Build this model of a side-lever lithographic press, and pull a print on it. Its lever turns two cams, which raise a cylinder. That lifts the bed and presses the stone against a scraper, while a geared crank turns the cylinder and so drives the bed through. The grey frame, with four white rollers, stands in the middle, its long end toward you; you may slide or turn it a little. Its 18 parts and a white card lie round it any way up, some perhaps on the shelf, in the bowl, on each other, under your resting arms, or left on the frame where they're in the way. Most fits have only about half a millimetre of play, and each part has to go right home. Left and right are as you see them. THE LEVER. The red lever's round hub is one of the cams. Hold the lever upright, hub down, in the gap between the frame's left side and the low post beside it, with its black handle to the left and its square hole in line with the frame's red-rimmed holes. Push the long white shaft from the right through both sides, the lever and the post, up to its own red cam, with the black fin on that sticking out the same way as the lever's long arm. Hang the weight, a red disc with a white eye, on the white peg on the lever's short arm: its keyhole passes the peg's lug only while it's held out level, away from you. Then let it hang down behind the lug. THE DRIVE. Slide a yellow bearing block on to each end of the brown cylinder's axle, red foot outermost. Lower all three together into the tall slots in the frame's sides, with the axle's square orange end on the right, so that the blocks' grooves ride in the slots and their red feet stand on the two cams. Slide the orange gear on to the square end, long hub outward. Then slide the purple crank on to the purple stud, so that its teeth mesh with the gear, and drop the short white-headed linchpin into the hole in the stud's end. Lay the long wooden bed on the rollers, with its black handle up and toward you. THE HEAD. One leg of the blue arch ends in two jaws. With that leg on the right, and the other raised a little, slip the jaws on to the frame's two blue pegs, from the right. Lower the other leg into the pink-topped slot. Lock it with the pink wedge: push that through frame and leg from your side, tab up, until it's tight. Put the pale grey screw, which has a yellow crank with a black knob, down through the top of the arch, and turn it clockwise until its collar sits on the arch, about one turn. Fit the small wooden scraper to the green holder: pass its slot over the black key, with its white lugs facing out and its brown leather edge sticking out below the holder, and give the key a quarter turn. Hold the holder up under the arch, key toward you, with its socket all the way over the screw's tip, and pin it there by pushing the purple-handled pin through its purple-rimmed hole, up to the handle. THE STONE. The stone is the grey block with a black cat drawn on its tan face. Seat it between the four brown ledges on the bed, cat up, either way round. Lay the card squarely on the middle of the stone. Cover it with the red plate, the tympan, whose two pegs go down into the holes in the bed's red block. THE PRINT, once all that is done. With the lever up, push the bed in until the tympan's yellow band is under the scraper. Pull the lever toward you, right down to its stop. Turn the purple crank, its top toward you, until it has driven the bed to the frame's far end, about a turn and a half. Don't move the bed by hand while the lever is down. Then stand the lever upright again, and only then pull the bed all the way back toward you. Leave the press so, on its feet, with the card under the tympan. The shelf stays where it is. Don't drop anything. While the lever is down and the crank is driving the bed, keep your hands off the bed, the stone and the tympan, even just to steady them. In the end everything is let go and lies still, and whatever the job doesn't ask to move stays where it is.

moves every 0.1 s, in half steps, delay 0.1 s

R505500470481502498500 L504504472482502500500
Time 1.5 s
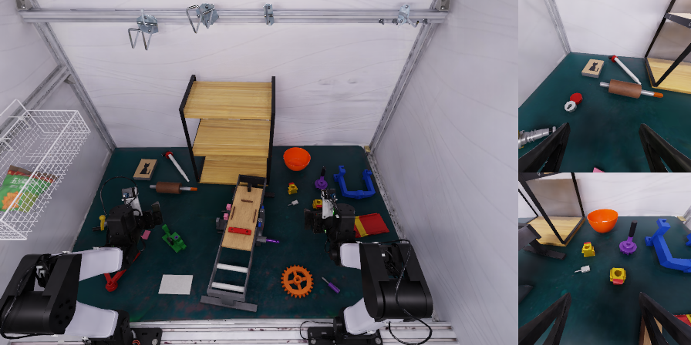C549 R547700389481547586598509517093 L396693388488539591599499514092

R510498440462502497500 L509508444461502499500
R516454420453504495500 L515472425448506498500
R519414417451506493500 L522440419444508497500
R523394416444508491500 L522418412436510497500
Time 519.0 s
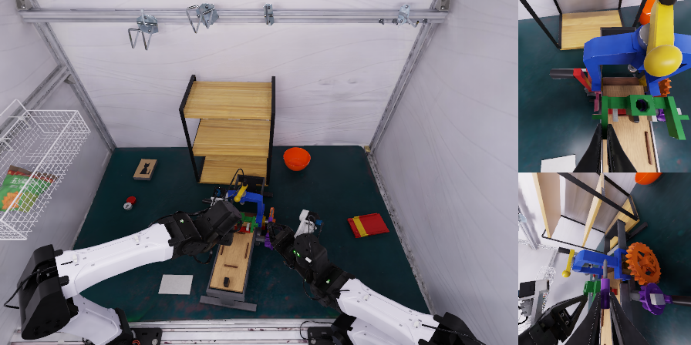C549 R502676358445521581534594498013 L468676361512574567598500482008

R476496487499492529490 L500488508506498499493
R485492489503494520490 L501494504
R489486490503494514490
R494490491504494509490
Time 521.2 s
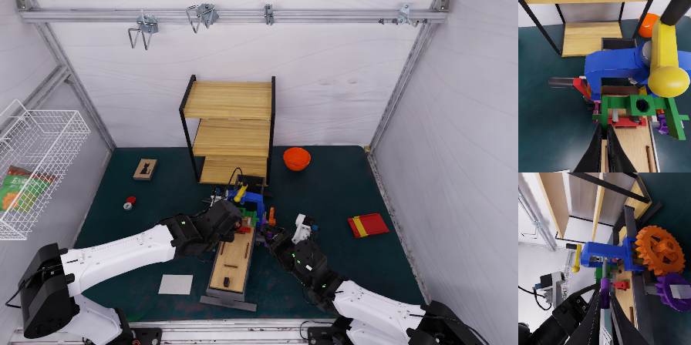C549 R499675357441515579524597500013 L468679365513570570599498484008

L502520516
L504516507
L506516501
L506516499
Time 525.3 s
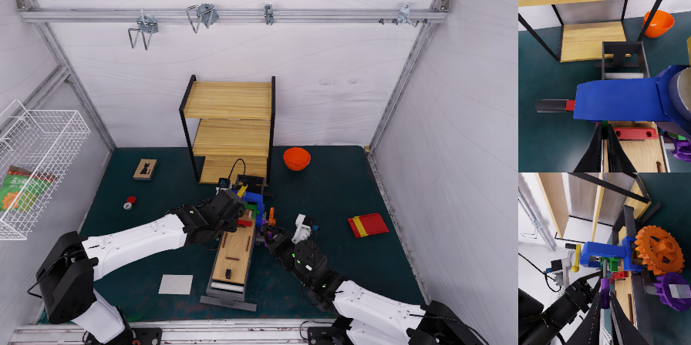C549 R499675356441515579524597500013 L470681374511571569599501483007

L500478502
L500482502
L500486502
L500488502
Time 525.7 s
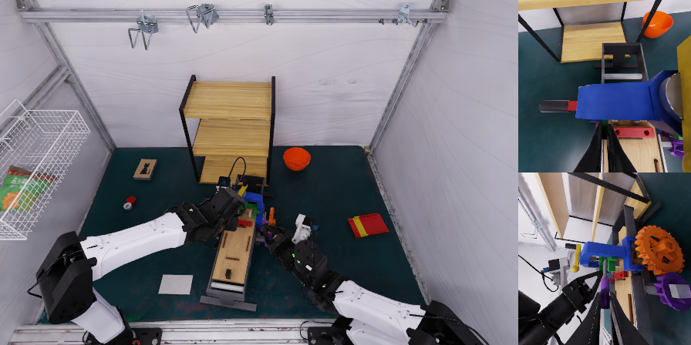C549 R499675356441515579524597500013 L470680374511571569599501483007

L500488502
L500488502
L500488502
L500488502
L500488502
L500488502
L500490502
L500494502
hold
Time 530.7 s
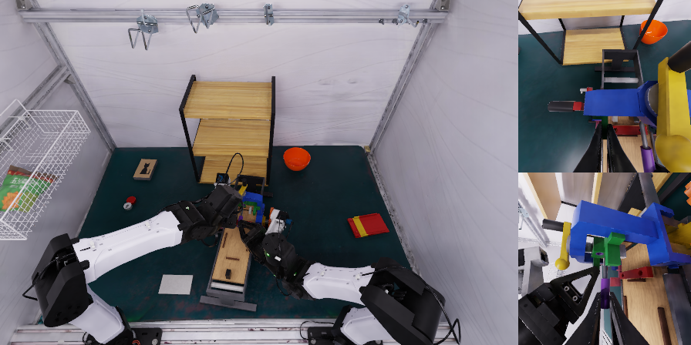C549 R481675361439517578525597498013 L470676374513570570599499484007

R501494504
hold
R502504500
R502504500
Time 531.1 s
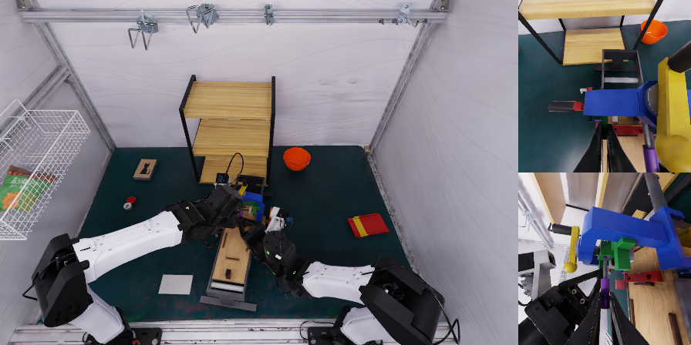C549 R481674362439515578523597499013 L470676374513570570599499484007

R502504500
R502504500
R502504500
R500504498
R500504498
R500504498
R500504498
R501504504
R504506509502502500490
R503504512
R502502508
R501500504
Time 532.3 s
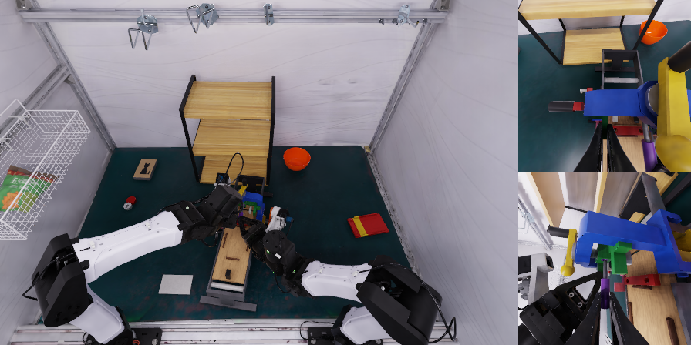C549 R482675363440515579523597499013 L470676374513570570599499484007

R501500504
hold
hold
hold
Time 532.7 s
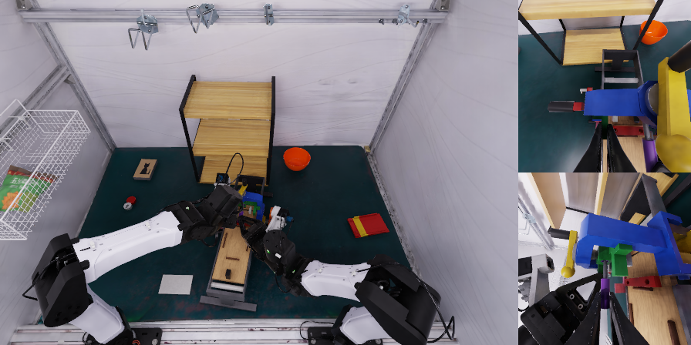C549 R482675364441515579523597499013 L470676374513570570599499484007

hold
hold
hold
R503500505
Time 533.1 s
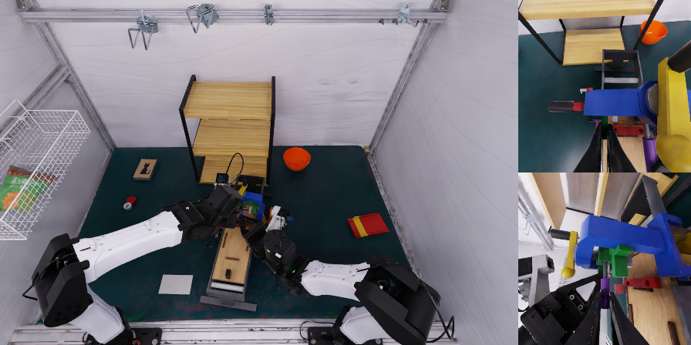C549 R482675364441515579523597500013 L470676374513570570599499484007

R505498511500502502490
R504500516
R502500516
R502500518500504500490
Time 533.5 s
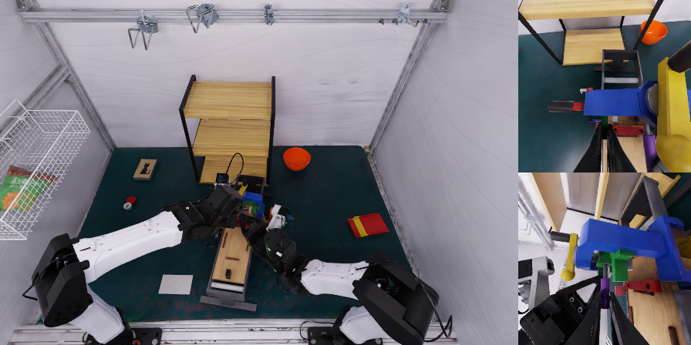C549 R483675365440513579522598500013 L470676374513570570599499484007

R501498520
R501498522
R501500522500504498490
R503500522
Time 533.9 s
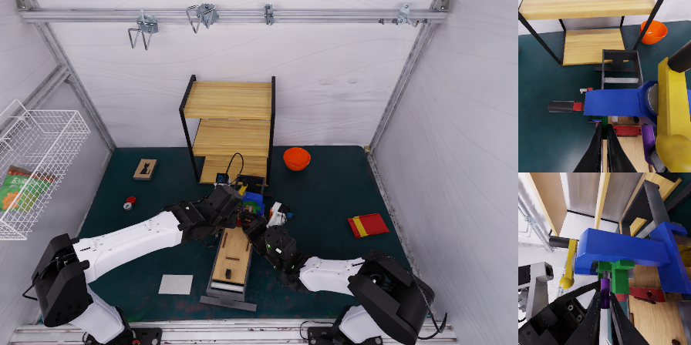C549 R483675368441513580522597500013 L470676374513570570599499484007

R503502522500504498490
R502502516
R503500512
R501500506
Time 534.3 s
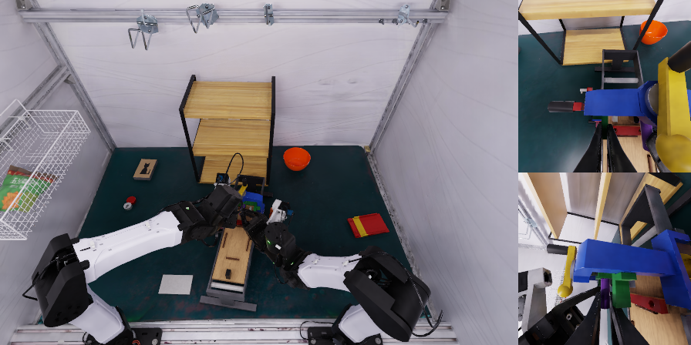C549 R483675370442513580522597501013 L470676374513570570599499484007

R501500506
R501502506
R501502506
R501502506
R501500506
R501500506
R501502506
R501500506
R501500506
R501500506
R504502509500502500490 L500500500500500500532
R505502511 L500500500500500500532
R505500511 L500504498499500502522
R505500511 L492518492494500508500
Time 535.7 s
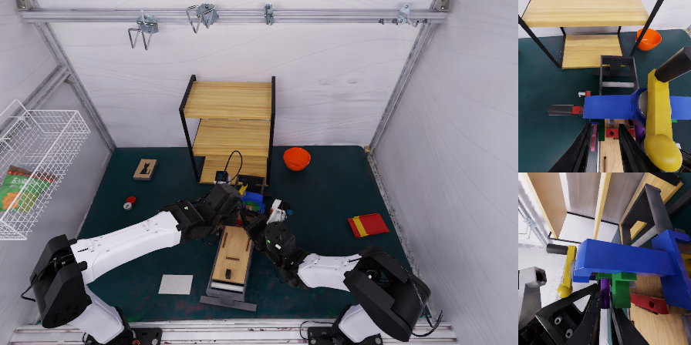C549 R483675370442513580522597500013 L471673375515567572599496484038

R505500511 L492518494494500508500
R505500511 L492518494494500508500
R505500511 L492518494494500508500
R505500511 L495516495494500508500
R505500511 L497514497495500505500
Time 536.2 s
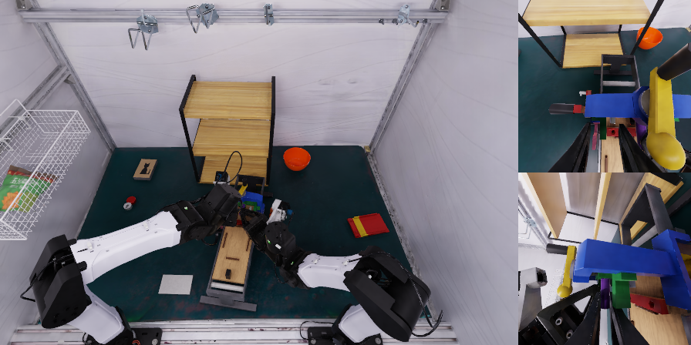C549 R483675370441513580522597500013 L470674374513569571599498484038

R505500511 L500510498
R505500511 L502508500
R505500511 L502504501
R505500511
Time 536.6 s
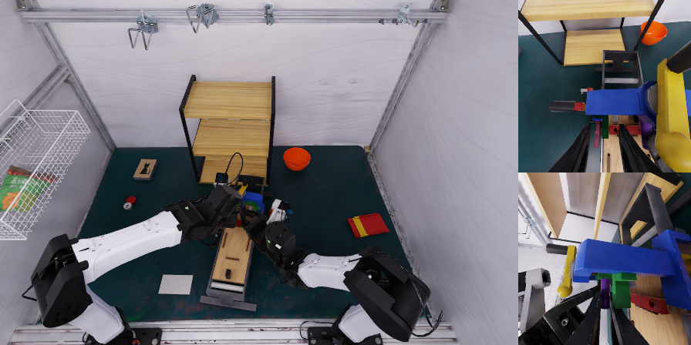C549 R483675370441513580522597501013 L469675374512570570599499484038

R505500511
R505500511
R505500511
R503502505500502500532
R500502502500500500532
R500502500500500500523
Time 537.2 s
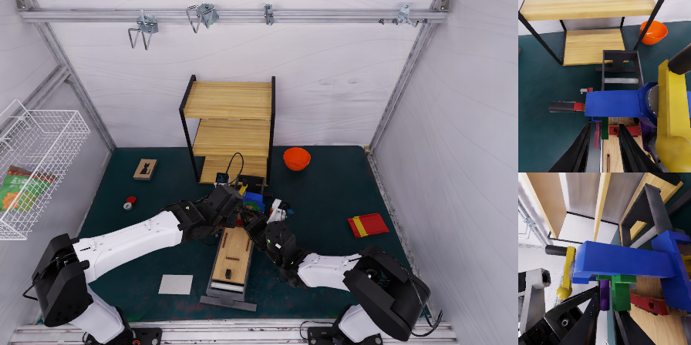C549 R483676371442514580523597500043 L470675374512570570599499484038

R497498497
R497496495
R497496495
R497496495
R497496495
R497496495
R497496497
R500496498
hold
R500496498
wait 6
L493490479499498502500
L486480458497498505500
L486466450
